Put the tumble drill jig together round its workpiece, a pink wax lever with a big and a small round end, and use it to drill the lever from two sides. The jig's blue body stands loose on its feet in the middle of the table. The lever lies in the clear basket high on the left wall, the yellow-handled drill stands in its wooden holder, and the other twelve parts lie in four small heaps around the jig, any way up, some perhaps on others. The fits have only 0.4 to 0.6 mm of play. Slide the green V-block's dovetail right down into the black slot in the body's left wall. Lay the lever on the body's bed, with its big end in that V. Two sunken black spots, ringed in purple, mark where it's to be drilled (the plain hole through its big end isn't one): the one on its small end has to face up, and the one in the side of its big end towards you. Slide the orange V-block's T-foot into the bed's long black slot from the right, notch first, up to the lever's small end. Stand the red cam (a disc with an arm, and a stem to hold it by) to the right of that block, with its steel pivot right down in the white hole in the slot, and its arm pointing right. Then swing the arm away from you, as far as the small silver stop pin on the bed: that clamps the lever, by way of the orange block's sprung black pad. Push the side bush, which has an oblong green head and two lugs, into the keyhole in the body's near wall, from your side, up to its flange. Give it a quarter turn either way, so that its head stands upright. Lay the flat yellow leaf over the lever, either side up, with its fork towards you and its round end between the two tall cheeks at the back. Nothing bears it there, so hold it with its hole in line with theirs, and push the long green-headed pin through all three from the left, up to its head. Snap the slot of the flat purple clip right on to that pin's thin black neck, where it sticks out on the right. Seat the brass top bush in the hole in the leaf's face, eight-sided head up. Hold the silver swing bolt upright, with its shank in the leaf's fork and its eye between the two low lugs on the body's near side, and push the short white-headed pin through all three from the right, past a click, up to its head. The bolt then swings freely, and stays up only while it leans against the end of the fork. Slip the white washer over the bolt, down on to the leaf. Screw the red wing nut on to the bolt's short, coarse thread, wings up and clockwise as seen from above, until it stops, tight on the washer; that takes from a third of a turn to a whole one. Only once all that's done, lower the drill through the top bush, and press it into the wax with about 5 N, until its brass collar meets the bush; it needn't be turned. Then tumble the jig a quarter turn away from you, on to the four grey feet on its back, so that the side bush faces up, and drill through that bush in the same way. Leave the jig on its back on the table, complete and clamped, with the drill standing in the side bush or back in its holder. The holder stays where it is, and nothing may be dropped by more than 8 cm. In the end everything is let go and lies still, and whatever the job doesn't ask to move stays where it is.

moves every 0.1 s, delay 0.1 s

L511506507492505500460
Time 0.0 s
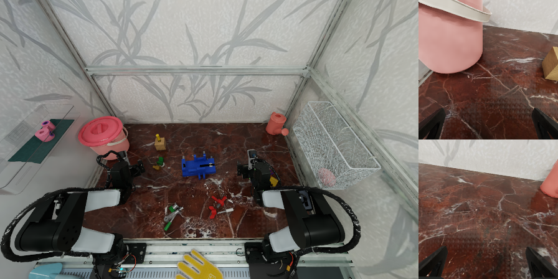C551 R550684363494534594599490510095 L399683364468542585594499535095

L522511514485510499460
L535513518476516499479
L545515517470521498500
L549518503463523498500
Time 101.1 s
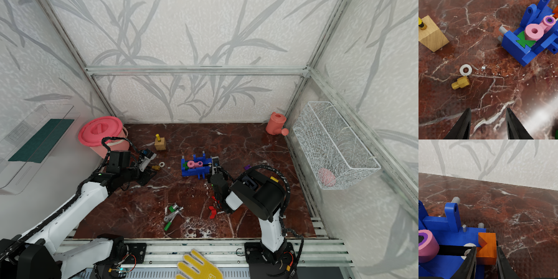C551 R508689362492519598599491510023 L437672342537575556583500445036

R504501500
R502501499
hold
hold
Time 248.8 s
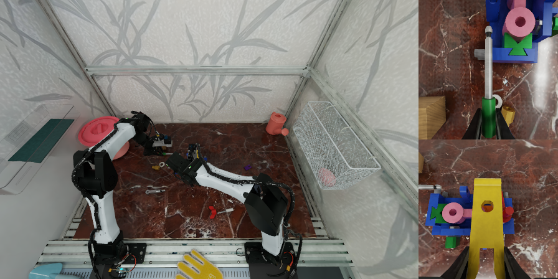C551 R481675349503573568600496501039 L440680368542590505508502400013

R492505502503499503490 L520507499499503492490
R493503501502499502490 L514505497497502492490
R494502501 L510505496496501493490
R495502500 L510506494495501493490
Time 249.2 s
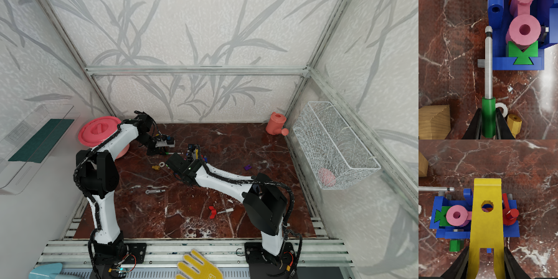C551 R480676350501572569600498500039 L443681370543590507506505400013

R495502500 L510505494495501493490
R496502499 L508505495496501494490
R497501499 L506502495497501495490
L504500496498501497490
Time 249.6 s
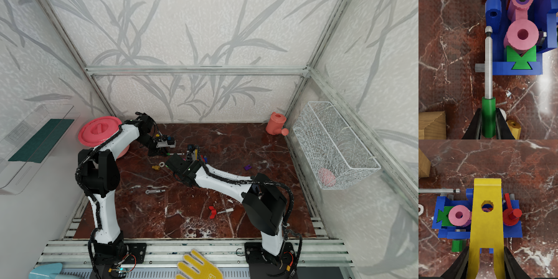C551 R479676349500571570600500501039 L445683369547588505506502400013

L502499498
hold
hold
hold
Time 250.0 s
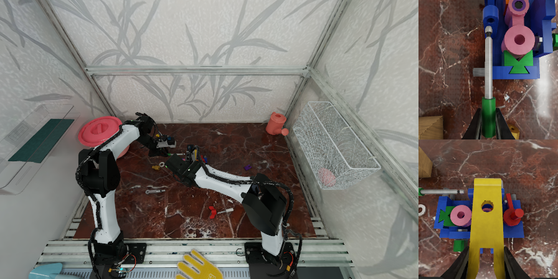C551 R479676349499571570600500501039 L446683368549587504505501400013

hold
hold
hold
hold
hold
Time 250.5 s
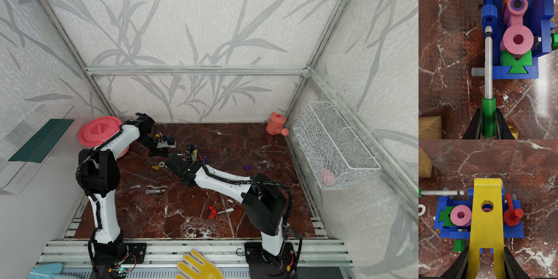C551 R479676349499571570600500501039 L446683368549587503505500400013

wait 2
R500501500 L501499501
R500502500 L502499501
R500503500 L503500500500499501490
R500503500 L504500500
R499502500501499500490 L504500500
R498502500 L504500500
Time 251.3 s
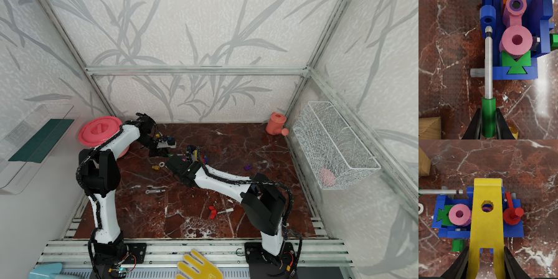C551 R479677349500572570600499501039 L446683368549587503505500400014

R497501500 L504500500
R496499501 L503500500
R496498501 L503500501
R497499501 L503500501
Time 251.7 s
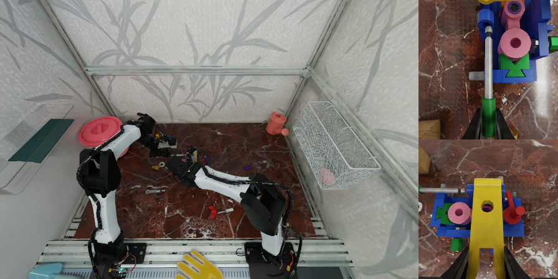C551 R479678349499572570600499502039 L447683367549587502504500400014

R498499501 L503500501
R498499501 L503500501
L504500502
L504500502
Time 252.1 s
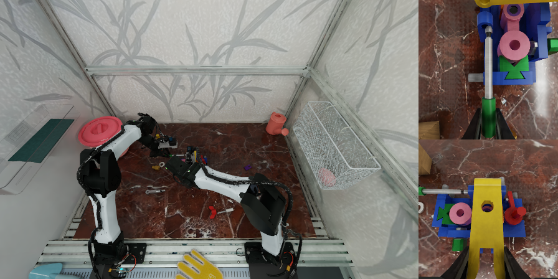C551 R478678349499571570600500502039 L448683367549587502504500400014

L504500502
L505500502
L506500502
L507499502
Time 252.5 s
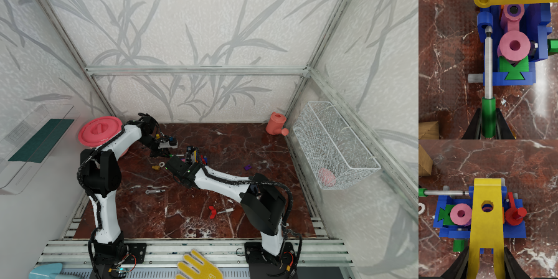C551 R478678349499571571600500502039 L448683367549587502505499400014

L507499502
L506499502
L506499502
L507499502
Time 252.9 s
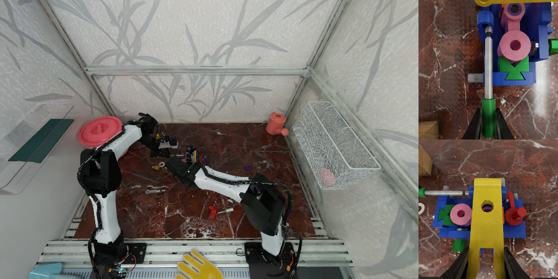C551 R478678349499571571600500502039 L448683367548588502505499400014

L506499502
L500500500500500500490
hold
hold
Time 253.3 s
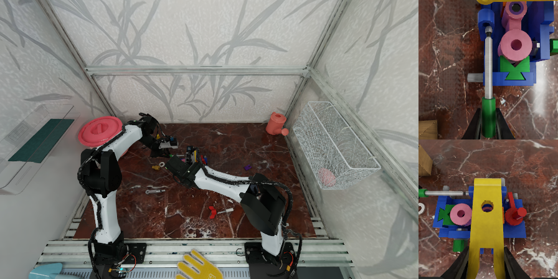C551 R478678349499571571600500502039 L448683367547588502506499400014

hold
L499500501
R500501500 L499499501
R500502500 L498499501
R500503500 L497499502500500498490
R499503500 L497498502
R499502500 L496498503
R499503500 L496498503
R499504500 L496498502
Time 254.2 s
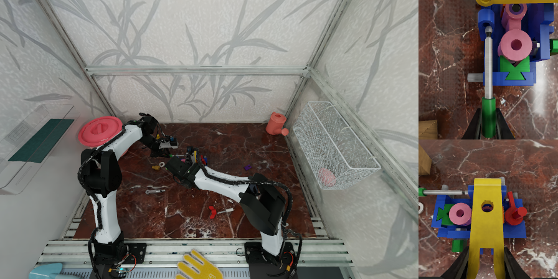C551 R478679349499571571600499502039 L448683367547588502506499400014

R499506500 L496498502
R499508499 L496498502
R500509499 L498498501
R500509499 L499498501
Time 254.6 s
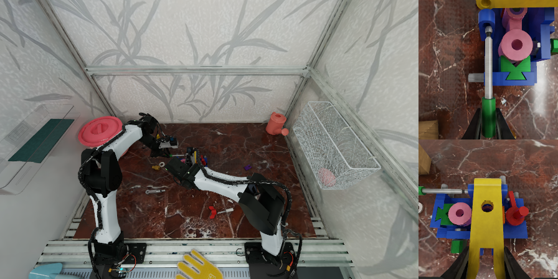C551 R478680349499570571600499502039 L448683367547588502506499400014

R500508500
R500508501 L498500500
R500505501 L497501499
R500503501 L497501499
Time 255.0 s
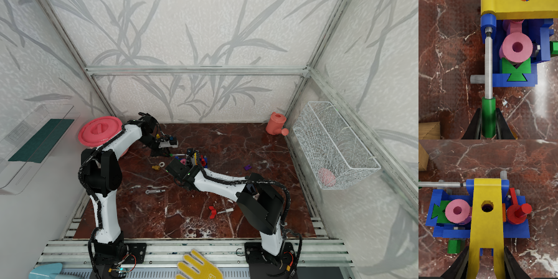C551 R478683349499571571600499502039 L449683368549587502505499400014

L498501499
L498501499
hold
L498501499
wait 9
L500501499
R500500500 L501501498500499501490
L501501498
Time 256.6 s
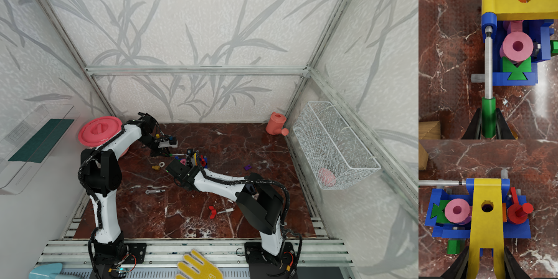C551 R478683349499571571600499503039 L448683368549587502505499400014

L502499499
L504496502
L505495503
L506495503
L506495503
L506495503
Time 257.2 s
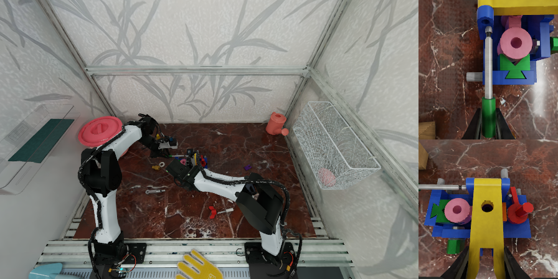C551 R478683349499571571600499503039 L448684367549587501506498400014

L507495503
L508495503
L509495503
L510495503
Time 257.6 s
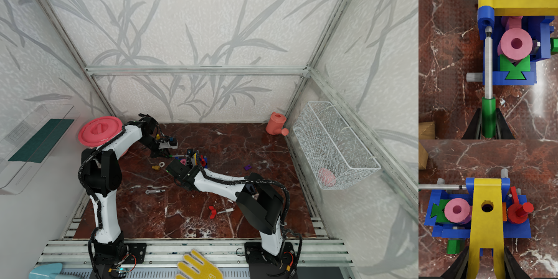C551 R478683349499571571600499503039 L448684367548588501506497400014

L509495503
L510495503
L511494503
L512494503
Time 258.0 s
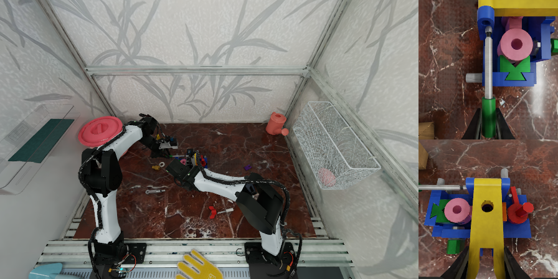C551 R478683349499571571600499503039 L448684367548588500507497400014

L513494504
L515494504503500498490
L517494504503500498490
L519494504503501498490
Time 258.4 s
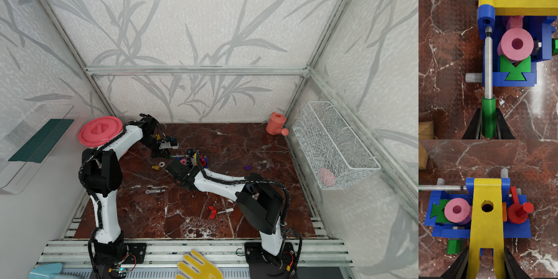C551 R478683349499571571600499503039 L448684367547588501508497400014

L520493504503501498490
L520493504503501497490
L520492504503501497490
L520492504503502496490
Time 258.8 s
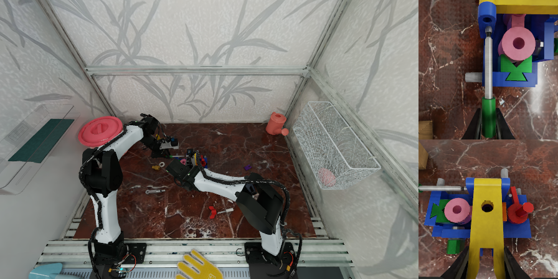C551 R478683349499571571600499503039 L448685367545589501508496400014

L520492504504502496490
L520492504504502496490
L520492504504502496490
L500500500500500500490
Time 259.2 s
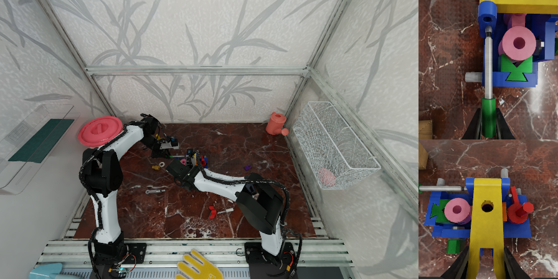C551 R478683349499571571600499503039 L448685367545589501509496400014

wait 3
L500499500
L499497501500501498490
L498496501
L497495502501502497490
L497494503501502497490
L497493503500502496490
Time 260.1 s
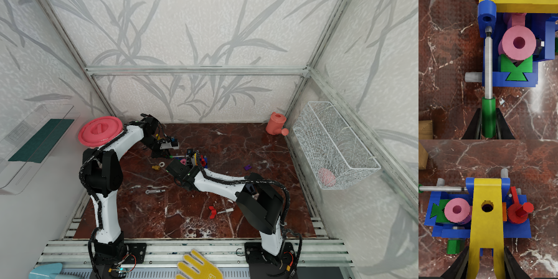C551 R478683349499571571600499503039 L448685367545589501508497400014

L496492503500502496490
L495494503500502496490
L496498501499501497490
L497500500498501498490
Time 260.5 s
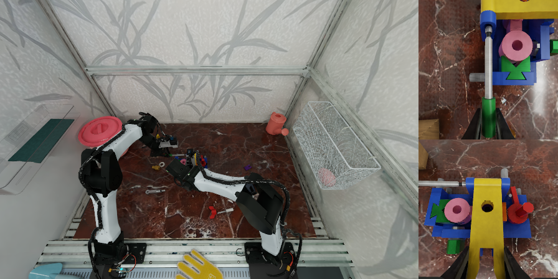C551 R478683349499571571600499503039 L448682367547588501506498400014

L499501501
L500501501
hold
hold
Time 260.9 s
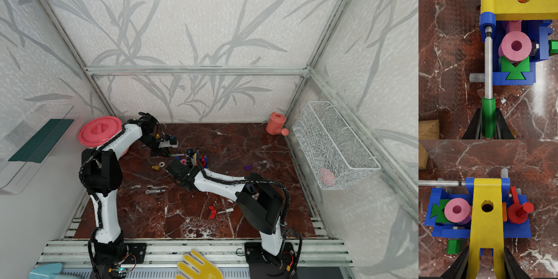C551 R478683349499571571600499503039 L448682367548588501506498400014

hold
hold
hold
hold
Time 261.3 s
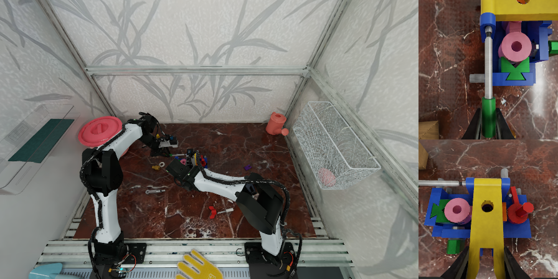C551 R478683349499571571600499503039 L448682368548588500505497400014

hold
hold
hold
hold
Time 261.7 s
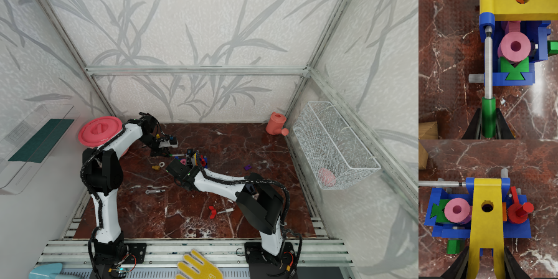C551 R478683349499571571600499503039 L448682367548587499505496400014

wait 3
L501500501
hold
L502500501
L502500501
L502500501
L503501500
L503501500
L502501500
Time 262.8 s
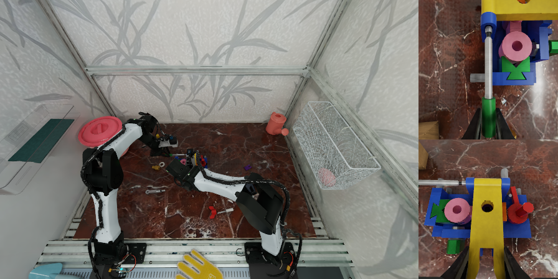C551 R478683349499571571600499503039 L448682368549587500505497400014

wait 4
L501500501
L502500501501500500490
L502500501
L503500501
L504500500
L504500500500501500490
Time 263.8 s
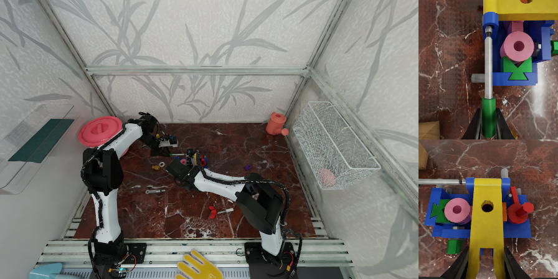C551 R478683349499571571600499503039 L448683368549587500506497400014

L505500499
L506500500
L507499501501502500490
L507499501
L509499500
L510499500
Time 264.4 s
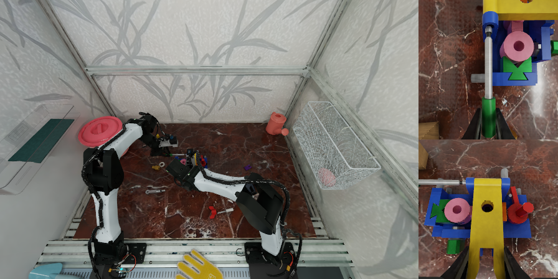C551 R478683349499571571600499503039 L448683368549587499505496400014

L510499500
L510499501
L508500501
L506500501
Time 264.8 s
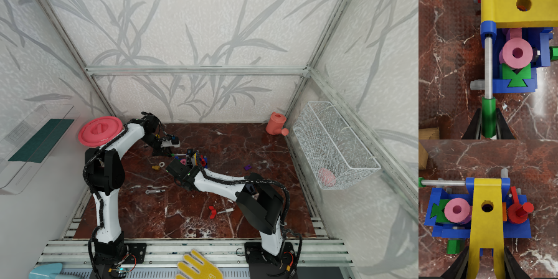C551 R478683349499571571600499503039 L451683368549587499504497400014

L507500500500499500490
L508500500
L508500500
L508500499
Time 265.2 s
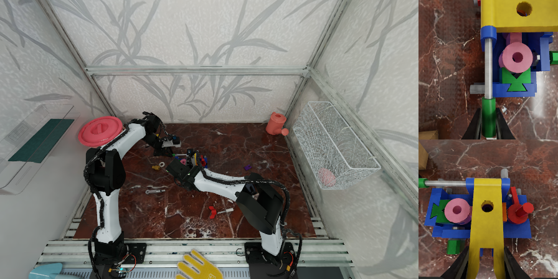C551 R478683349499571571600499503039 L452683368549587499505496400014

L506500500
L504500500
L503500500
L502500500
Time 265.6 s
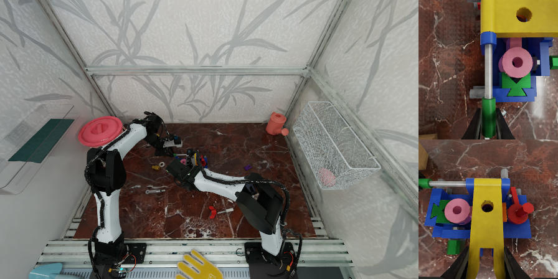C551 R478683349499571571600499503039 L454683368549587499505496400014

L502500500
L502500500
hold
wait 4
R500501500500500500514 L501500500500499500508
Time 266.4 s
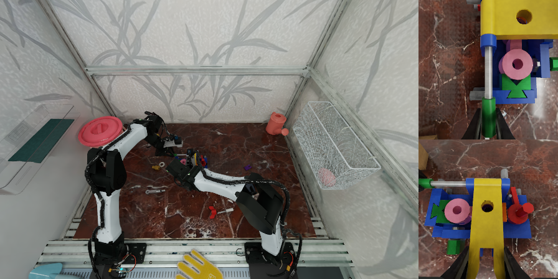C551 R478683349499571571600499503039 L454683368549587499505497400014

R500501500500500500514
R500501500500500500511
hold
R501499497 L502500500
